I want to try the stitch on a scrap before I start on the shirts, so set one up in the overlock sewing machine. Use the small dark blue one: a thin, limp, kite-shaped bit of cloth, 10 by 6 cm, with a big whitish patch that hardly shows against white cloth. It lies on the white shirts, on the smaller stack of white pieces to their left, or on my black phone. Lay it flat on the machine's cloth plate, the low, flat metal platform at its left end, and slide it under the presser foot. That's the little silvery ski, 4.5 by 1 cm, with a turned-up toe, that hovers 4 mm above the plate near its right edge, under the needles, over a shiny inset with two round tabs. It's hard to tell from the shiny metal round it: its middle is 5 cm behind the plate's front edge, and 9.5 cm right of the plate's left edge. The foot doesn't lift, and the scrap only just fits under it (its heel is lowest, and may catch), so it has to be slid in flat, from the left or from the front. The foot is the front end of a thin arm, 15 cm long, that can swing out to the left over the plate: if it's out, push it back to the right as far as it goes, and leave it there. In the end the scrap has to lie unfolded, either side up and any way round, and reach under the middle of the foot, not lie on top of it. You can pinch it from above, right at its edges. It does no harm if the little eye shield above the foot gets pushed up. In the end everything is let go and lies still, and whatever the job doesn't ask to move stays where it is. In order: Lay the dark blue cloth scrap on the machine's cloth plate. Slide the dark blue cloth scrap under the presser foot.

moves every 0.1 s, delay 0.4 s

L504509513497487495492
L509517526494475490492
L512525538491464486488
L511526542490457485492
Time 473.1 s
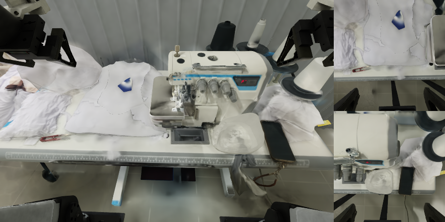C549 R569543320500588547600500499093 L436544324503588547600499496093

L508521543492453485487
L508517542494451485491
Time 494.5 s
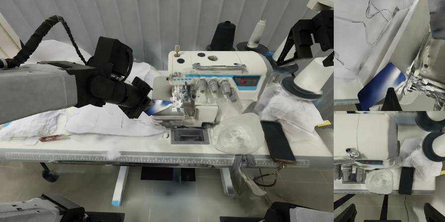C549 R569543320500588547600500499093 L487586334547574548558433547000

L501508503497501502500
L501509503497501502500
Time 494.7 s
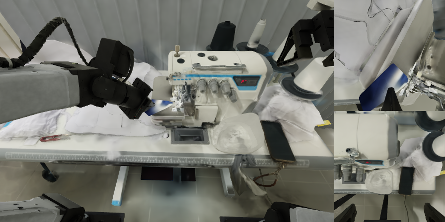C549 R569543320500588547600500499093 L487587334546575547558434548000

L501511502496501502500
L500513501495501502500
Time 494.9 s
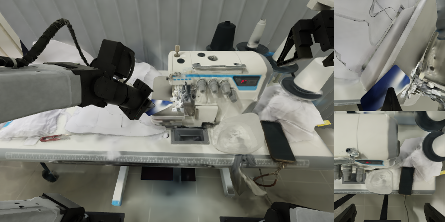C549 R569543320500588547600500499093 L487589334546576546559435548000

L500500500500500500500
L500500500
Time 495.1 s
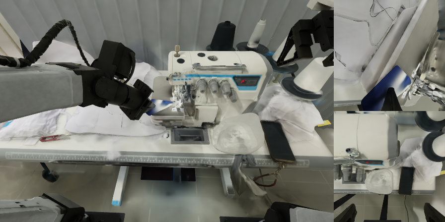C549 R569543320500588547600500499093 L487589335546576546559435548000

hold
hold
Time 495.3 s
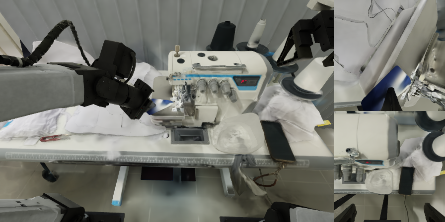C549 R569543320500588547600500499093 L488589335546575547558435548000

hold
L501503495
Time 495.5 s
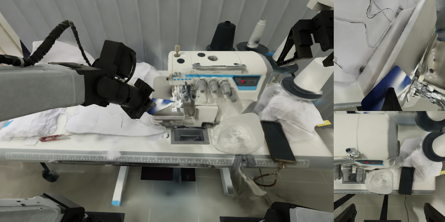C549 R569543320500588547600500499093 L488589336546575547558434548000

L503504491
L504504488
L505504485
L508504488
L510504491
